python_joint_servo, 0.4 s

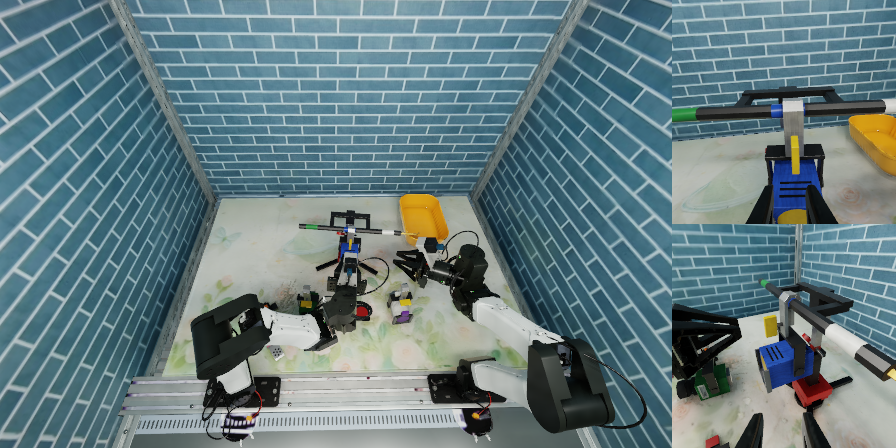R joints 7 67 27 30 -57 -9, 292 -131 210, 44 89 -11, 90 -45 0, 27. L joints -66 95 38 61 -61 6, 290 16 213, 100 -9 3, -9 -100 -5, 23. Camera -127 61 877, 64 -2 -77, -2 -100 1
right.servo_j([0.115, 1.176, 0.471, 0.529, -0.987, -0.160])
right.gripper.move(0.027)
left.servo_j([-1.147, 1.665, 0.668, 1.057, -1.064, 0.103])
left.gripper.move(0.023)

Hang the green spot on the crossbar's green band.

left.servo_j([-1.161, 1.605, 0.634, 0.958, -1.079, 0.037])
left.gripper.move(0.024)
